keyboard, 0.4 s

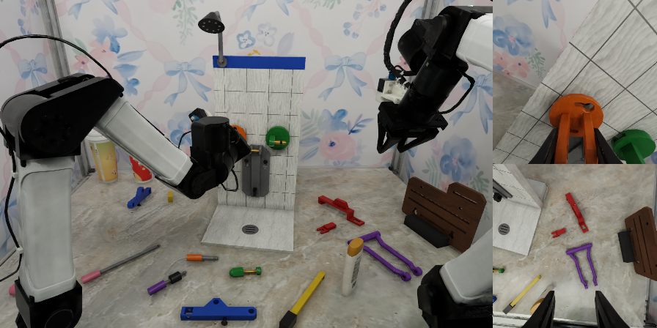R 291 209 575, -7 88 46, 99 1 13, 39. L -34 255 734, 14 1 99, 78 -62 -10, 32. Camera 484, 0 40 92, 100 -1 0

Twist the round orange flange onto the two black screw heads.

L> d1 w4 x11
